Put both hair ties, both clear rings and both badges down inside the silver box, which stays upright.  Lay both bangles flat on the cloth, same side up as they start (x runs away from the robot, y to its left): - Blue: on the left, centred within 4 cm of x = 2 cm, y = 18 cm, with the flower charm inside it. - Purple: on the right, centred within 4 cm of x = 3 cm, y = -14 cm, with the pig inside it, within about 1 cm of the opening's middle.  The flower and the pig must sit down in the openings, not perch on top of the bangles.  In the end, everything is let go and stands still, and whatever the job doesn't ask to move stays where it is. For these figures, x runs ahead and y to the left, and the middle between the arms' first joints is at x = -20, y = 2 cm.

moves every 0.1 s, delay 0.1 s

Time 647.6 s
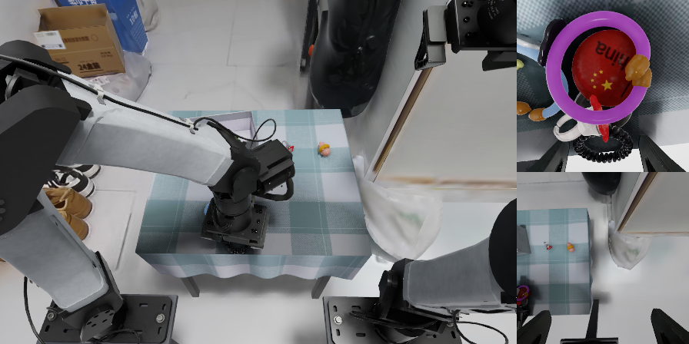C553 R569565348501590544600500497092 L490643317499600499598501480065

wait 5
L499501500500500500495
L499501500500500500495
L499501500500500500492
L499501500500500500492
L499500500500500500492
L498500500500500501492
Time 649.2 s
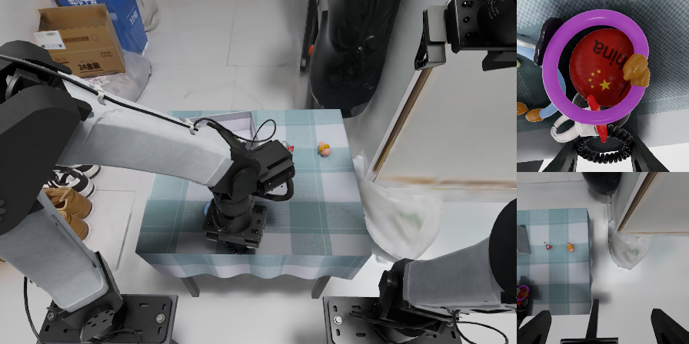C553 R569565348501590544600500497092 L491643317500600498598500480048

hold
hold
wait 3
L503487499502500498500
L506473497503500496500
L507453503503500495500
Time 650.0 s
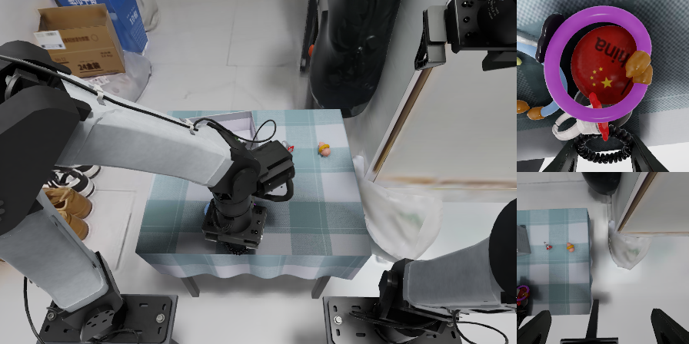C553 R569565348501590544600500497092 L489642316498600498598502480048

L511437514504499493500
L513446532505496492500
L509462544505494492500
L501476548503494495500
L501484534502497497500
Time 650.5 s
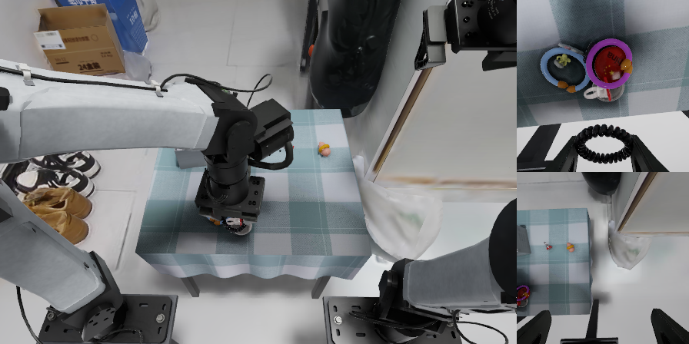C553 R569565348501590544600500497092 L489626322500600499599500486048

L501488534501498498500
L499488538501497498500
L498488548502496497500
L500489536502498497500
L499488536502498497500
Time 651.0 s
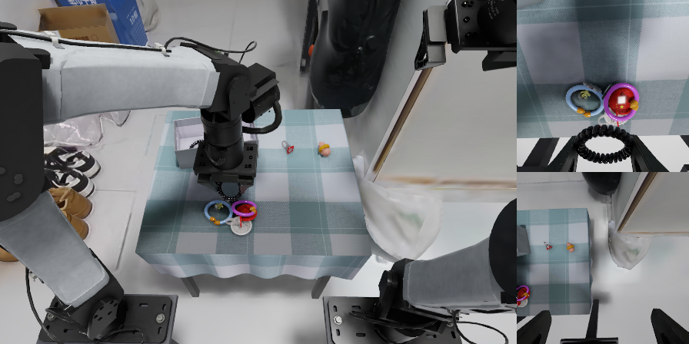C553 R569565348501590544600500497092 L487624337499600498600501495048

L498488540502497498500
L496487549502495497500
L498489537502498498500
L498489537502498498500
L497488540502497498500
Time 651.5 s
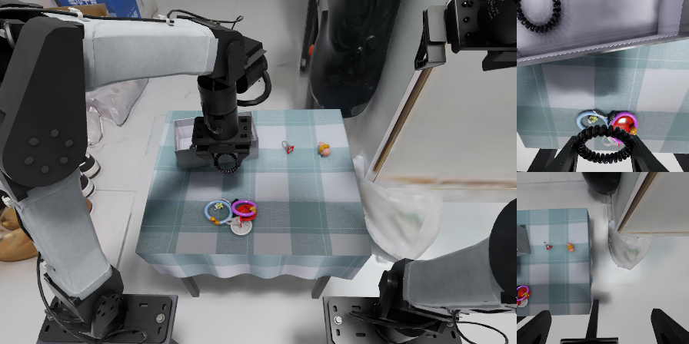C553 R569565348501590544600500497092 L485622350498600497600502502048

L495488549503495498500
L496490537502497498500
L496492537502497498500
L496493541502496498500
L494494549503494498500
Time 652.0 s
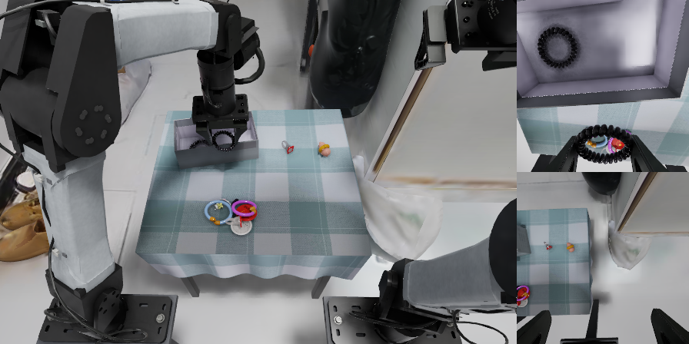C553 R569565348501590544600500497092 L483621364498600496600502509048

L495494537503496498500
L497508526503498498500
L500521519
L500530519
L497526511
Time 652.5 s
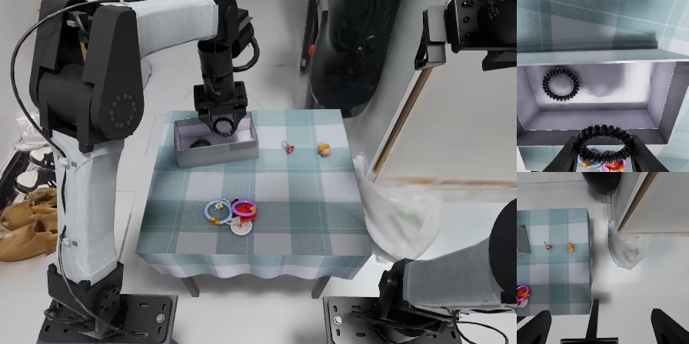C553 R569565348501590544600500497092 L482625376499600499599501515048

L496525506
L497522506
L498521505
L497520503
L497516503
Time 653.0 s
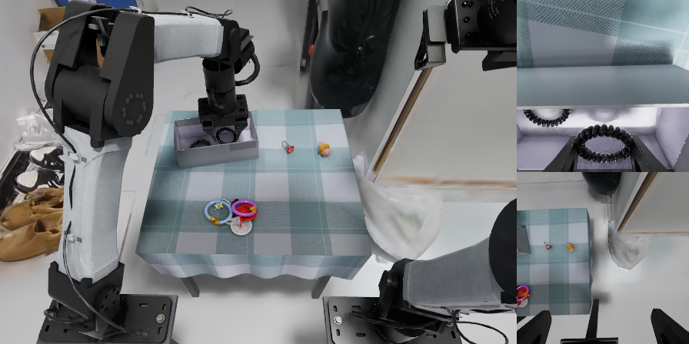C553 R569565348501590544600500497092 L482635377499600498599501515048

L497513503
L497512504
L497511504
L497511504
L497511504
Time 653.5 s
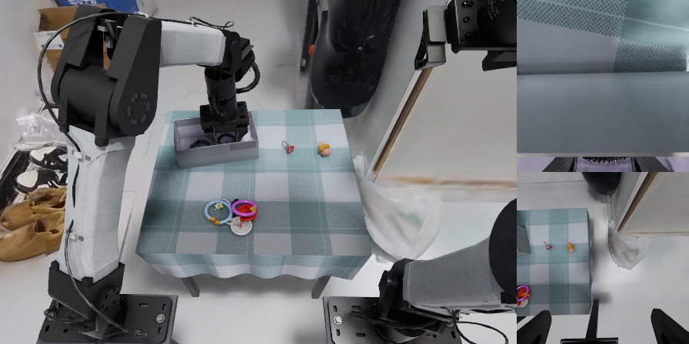C553 R569565348501590544600500497092 L482639377499600498599501515048

L497509504
L497506503
L497504503
L497503504
L497503503
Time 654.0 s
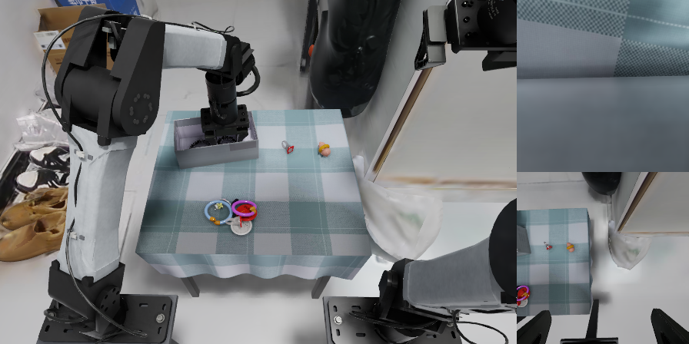C553 R569565348501590544600500497092 L482641377499600498599502515048

L497502504
L497502504
L497502504
L497502504
L497502504
L497502504
L497502504
L498502503
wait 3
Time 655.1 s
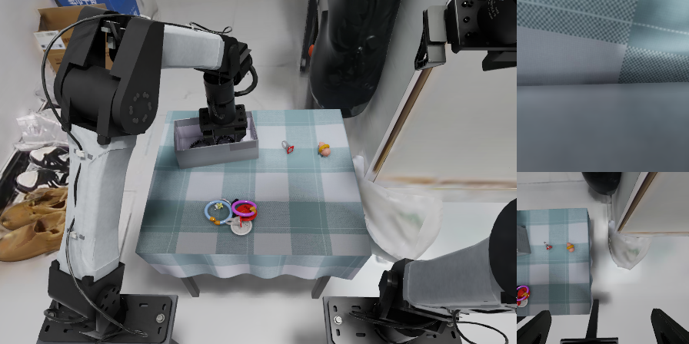C553 R569565348501590544600500497092 L481642378499600498599501515048

L501500500499500499516
L501500500499500499516
L501499500500499500509
L501498501
L501497500
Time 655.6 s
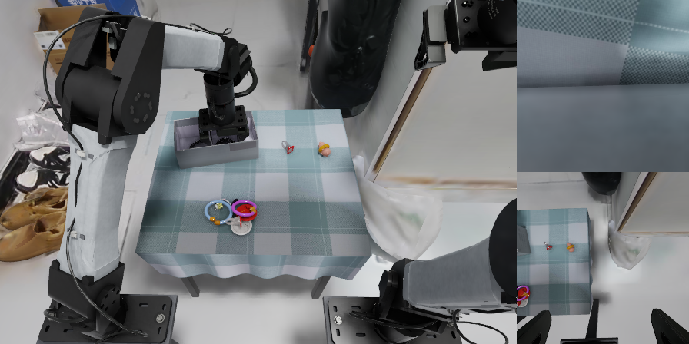C553 R569565348501590544600500497092 L481642378499600498599501514062

L502497500
L502497500
L502497500
L502497500
L502497500
L502498500
L502498500
L501497501
L501498501
L501497501
L502498500
L502498500
L502498500
L501497501
L501497501
L501498501
L501498501
L501498501
L501498501
L501497501
L501498501
L501498501
L501498501
L501498501
L501498501
L501498501
L502484505502500499500
L504471510505500498500
L504450511506500498500
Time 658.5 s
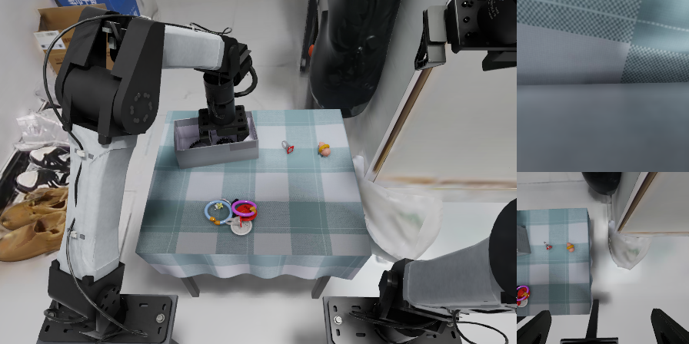C553 R569565348501590544600500497092 L481642378499600497599502515062

L504433509505500498500
L504431501506495497500
L504437495509490496500
L502457482507483497500
L502472473504479498500
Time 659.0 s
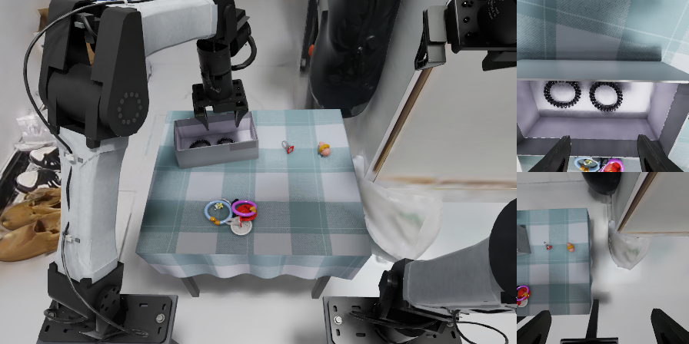C553 R569565348501590544600500497092 L481623377500600499598501521062

L501487463501475500500
L500493461500473500500
L500494461501472499505
L499492462502472499505
L499492462502471499500
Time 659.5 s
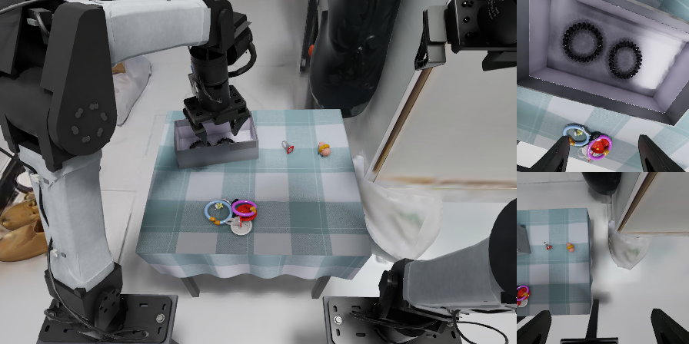C553 R569565348501590544600500497092 L481620362499600498587502549065

L500493462502471499500
L500494462502471499500
L500495462501471499500
L499495463501471499500
L499497463501471499500
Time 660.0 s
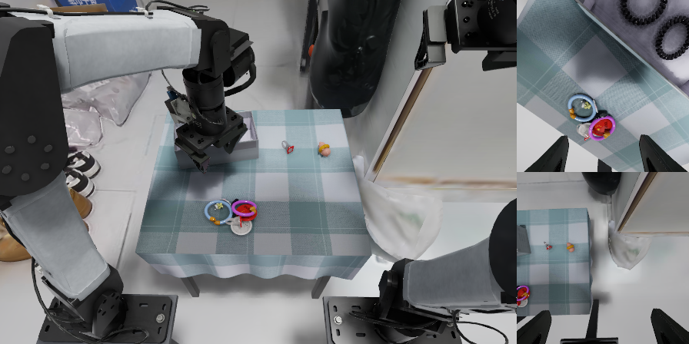C553 R569565348501590544600500497092 L480618346499600498565503576066

L500504465501472499505
L500511468501473499505
L499518478501481499500
L499520487500488499500
L499519493500494500500
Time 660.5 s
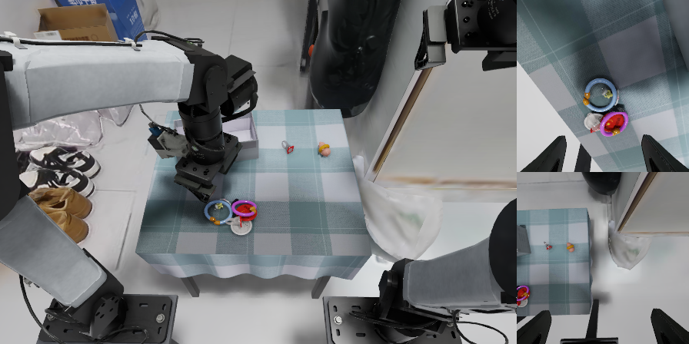C553 R569565348501590544600500497092 L481623335500600498540502592071

L499516494
L499515494
L498514494
L498514494
L498514494
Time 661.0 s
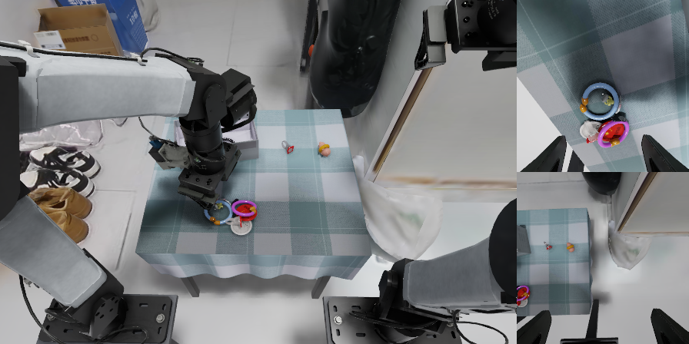C553 R569565348501590544600500497092 L481628335501600500536500593071

L498514494
L498514494
L498511494
L498508494
L499506494
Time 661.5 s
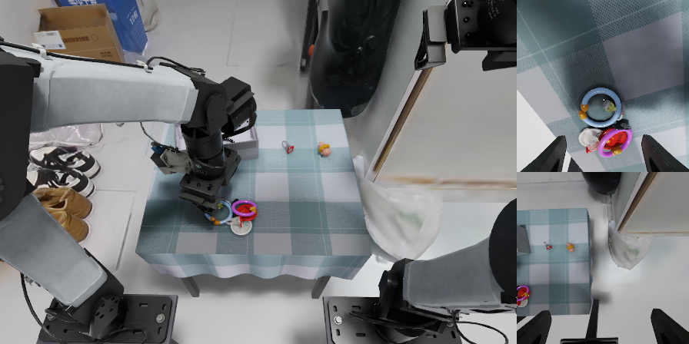C553 R569565348501590544600500497092 L481631335501600500535500594071

L499506495
L499504496
L499503497
L499503497
L499503497
L499503497
L499503497
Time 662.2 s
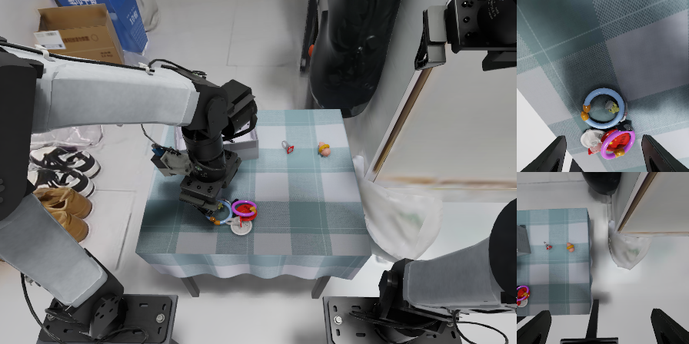C553 R569565348501590544600500497092 L481631334500600499536501593071

L499502498
hold
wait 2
L500509501
L500516501
L499520499
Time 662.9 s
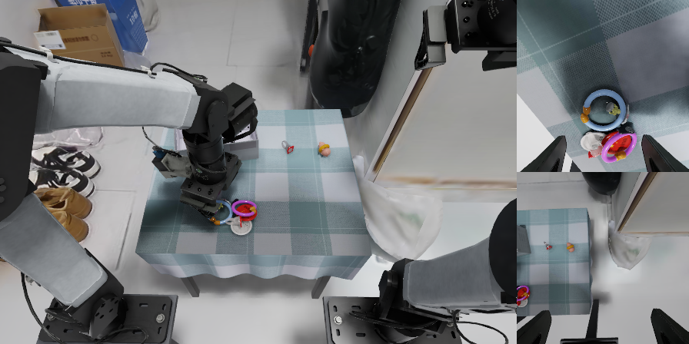C553 R569565348501590544600500497092 L481634334500600499536500593071

L498517498
L499513499
L499510500
L499509500
L499509500
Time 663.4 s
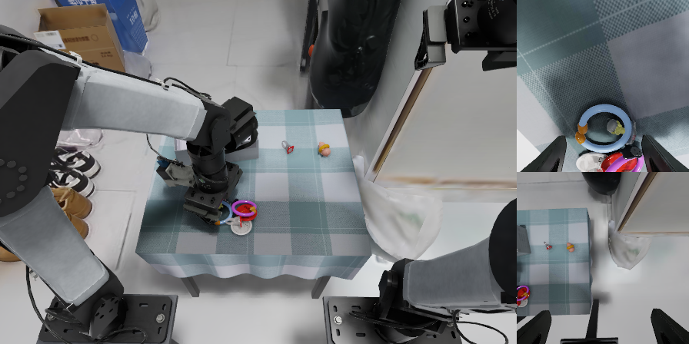C553 R569565348501590544600500497092 L481640334500600499536501593071

L499509500
L499508500
L499505500
L499502500
hold
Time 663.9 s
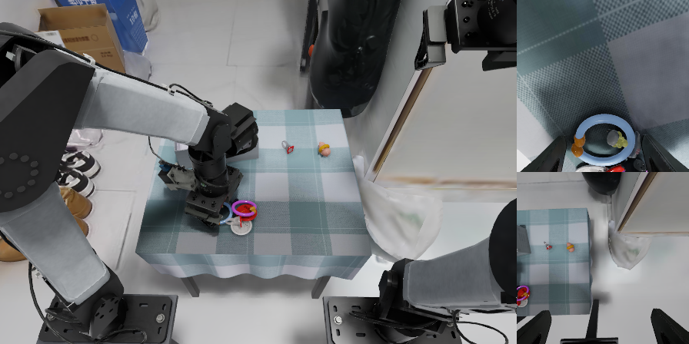C553 R569565348501590544600500497092 L481643334500600499536501593071

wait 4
L499501500500500500495
L499501500500500500495
L499501499500500500492
L498501499500500500492
L498501499500500501492
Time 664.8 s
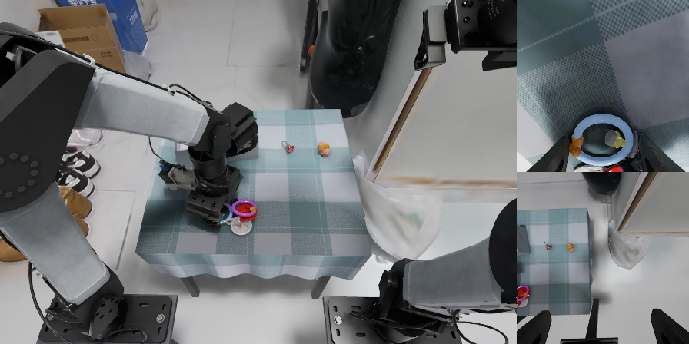C553 R569565348501590544600500497092 L481643334500600499536500593062

L498501498499500501492
L498501498499500501492
L498501498499500501492
L498501498499500501495
L498501498499500501495
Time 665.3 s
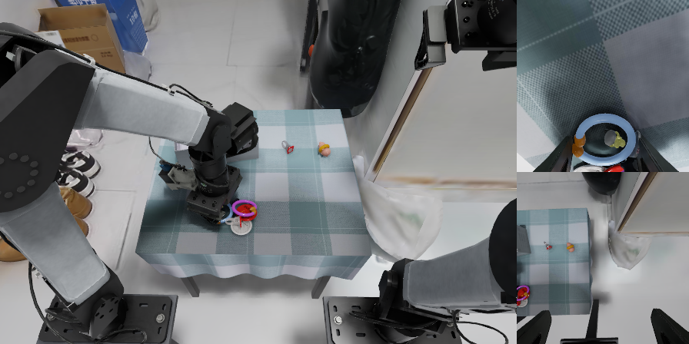C553 R569565348501590544600500497092 L481643334501600500536500593057

L498501499500500500506
hold
L498501499
L498501498
L498501498
L498501498
L498501498
L498501498
L499489504501500499500
L499477510504500497500
L498458511504500497500
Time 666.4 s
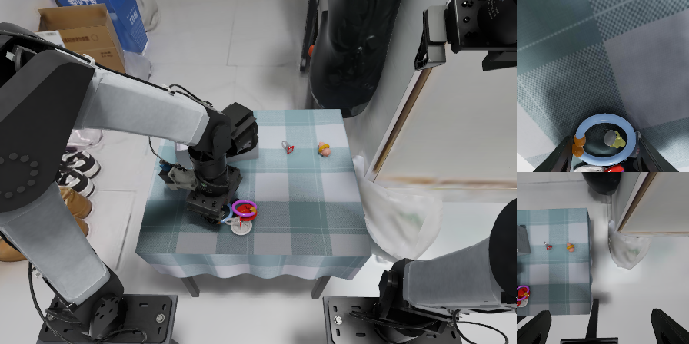C553 R569565348501590544600500497092 L481643333500600499536501593057

L500440515506500495500
L489448518507504495500
L476466517506507495500
L466482510503510498500
L463494505502513499500
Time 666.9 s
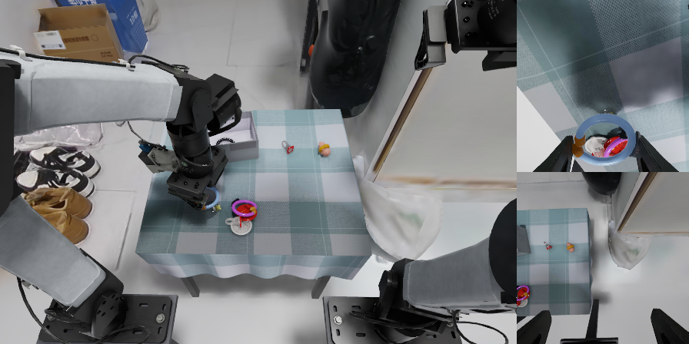C553 R569565348501590544600500497092 L474630335500600499536501593057

L462504500500514500500
L464509500500514500500
L477504502502512499500
L489506504503509499500
L496509506504506498500
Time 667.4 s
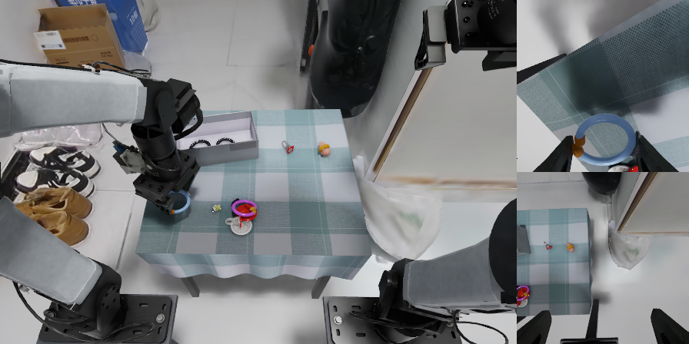C553 R569565348501590544600500497092 L460633334499600495545505589057

L496512505503504499500
L496513502502503499500
L496511501
L496509501
L497507503
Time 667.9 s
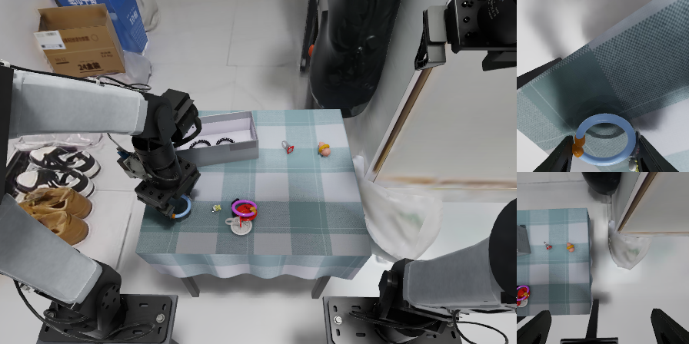C553 R569565348501590544600500497092 L460639335500600498549502587057

L497507503
L497507503
L497507503
L498504503
L498501503
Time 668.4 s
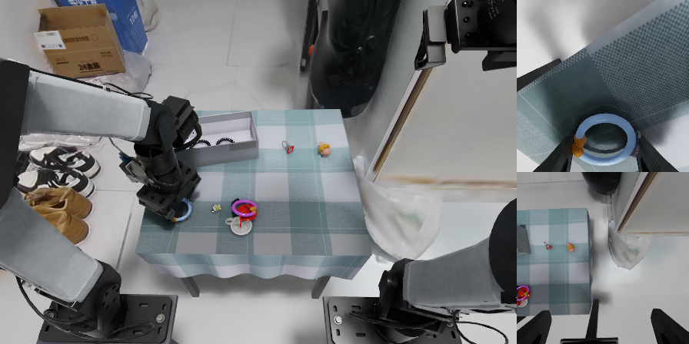C553 R569565348501590544600500497092 L459642335500600498549502587057

L498499503
L498499504
L498499504
L498499504
L498499504
L498499503
L499499502
hold
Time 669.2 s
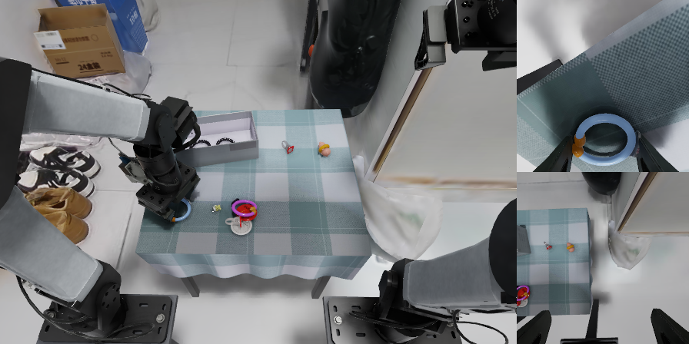C553 R569565348501590544600500497092 L459643335500600498549501587057

L500498502
L500499502
L500499502
L500499502
L500499502
L500499502
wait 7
L500499501500499500516
L500499501500499500516
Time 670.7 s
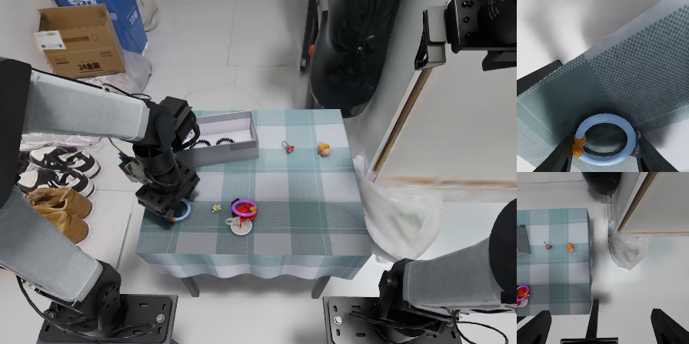C553 R569565348501590544600500497092 L459643335500600498550501587060

L500499501500500500510
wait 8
L501499501
L501499501
L501499502
L501499501
L501499502
L501499502
L501499501
L501499501
L501499502
L501499501
L501499501
L501499502
L501499502
L501499501
L501499502
L501499502
L501499501
L501499501
L501499502
L501499501
L502486507503500499500
L503474513505500499500
L508461513505502498500
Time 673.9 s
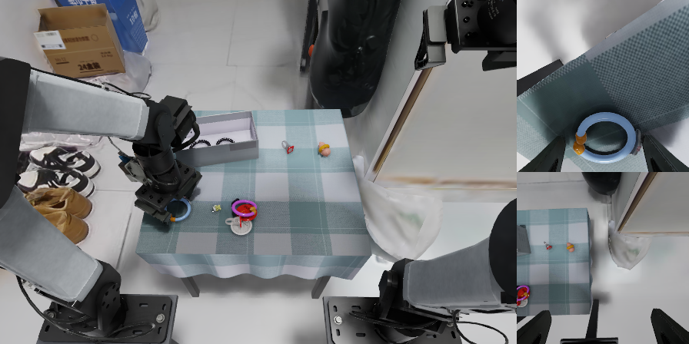C553 R569565348501590544600500497092 L459642335500600498550502587073

L512454510505505498500
L511466506504512499500
L511481504504519499500
L509491501502524500495
L508492499502527500495
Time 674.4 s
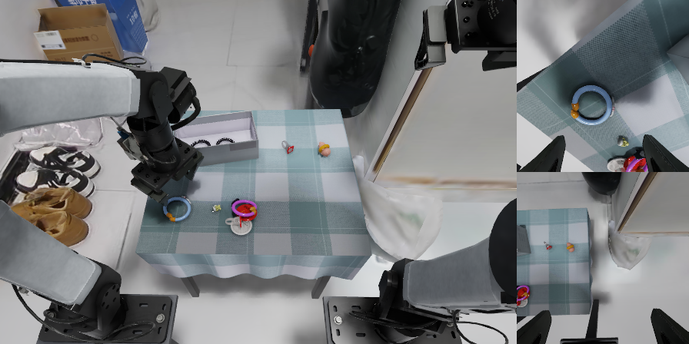C553 R569565348501590544600500497092 L461630338501600501558499581072

L508492500502528500494
L509492500502529500500
L509491500502530499495
L510492500502530499500
L510492500502530500495
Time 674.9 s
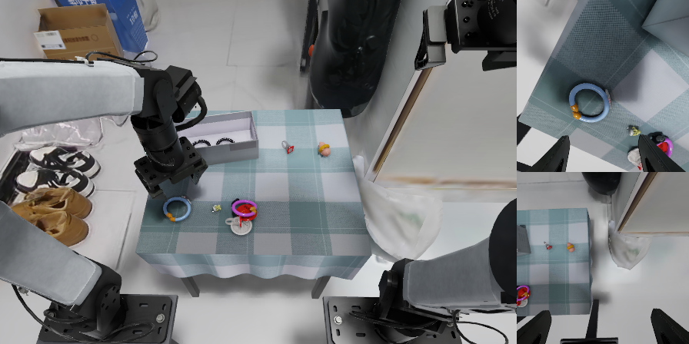C553 R569565348501590544600500497092 L462629338501600500581499558064

L511492500501530500500
L510492500501529500500
L510494500501529500500
L510495499501530500495
L511495499501530500495
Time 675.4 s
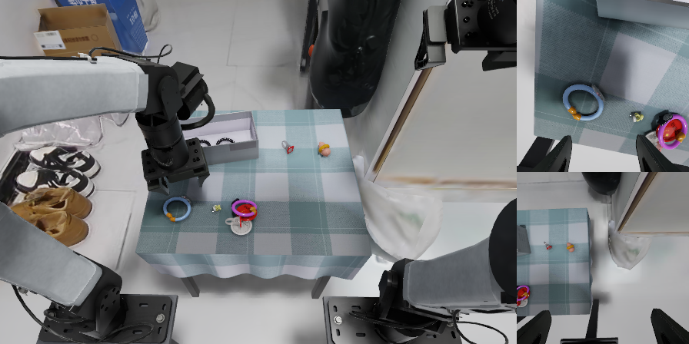C553 R569565348501590544600500497092 L465627338501600500596498527059

L511496498500530500494
L511496499500529500500
L511497499500529501495
L511497498500529501500
L511496498500530501500
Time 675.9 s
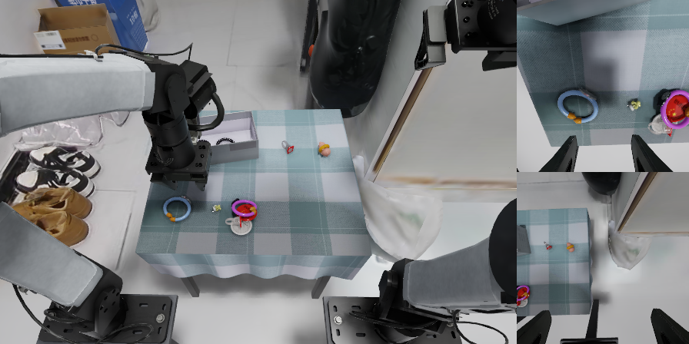C553 R569565348501590544600500497092 L467626338501600500600499492051

L510496499500530501500
L511497499500529501495
L510497499500529501495
L510497498500529501494
L510497499500529501500
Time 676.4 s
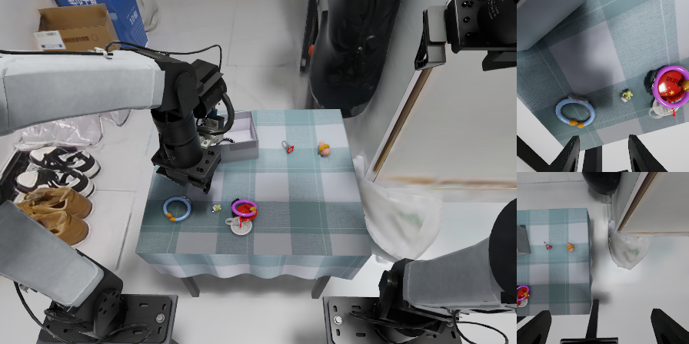C553 R569565348501590544600500497092 L470625337501600499591499459045

L510497499500530501495
L509498499500530501500
L508498499501530501500
L508498499501530501500
L508499499500530501495
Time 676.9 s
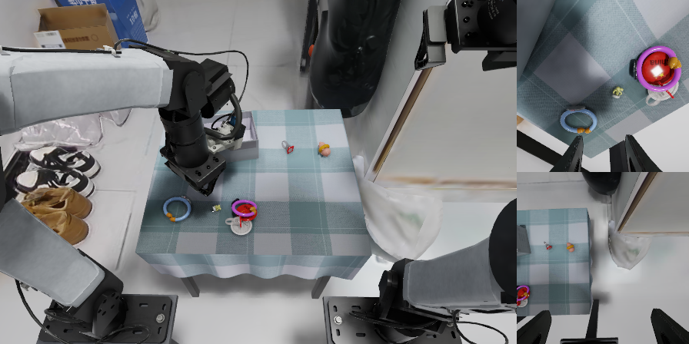C553 R569565348501590544600500497092 L473625337500600499571499430040

L508499499500529501495
L507500499500529501494
L507499499501529501500
L507505499501523501500
L507510500501516501500
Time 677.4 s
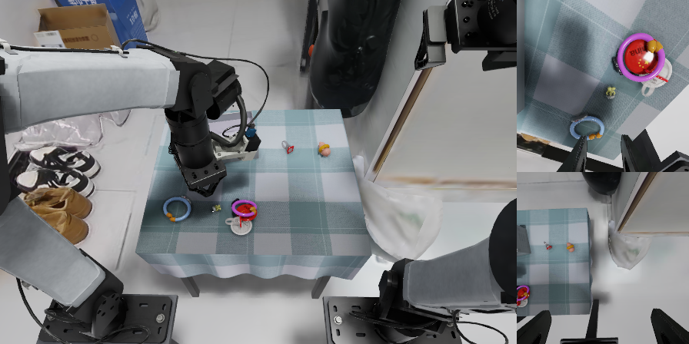C553 R569565348501590544600500497092 L475625337500600499544499410033

L506514499500509502500
L504515497500506502500
L502515495499504502500
L500515493498504502500
L500515492498503502500
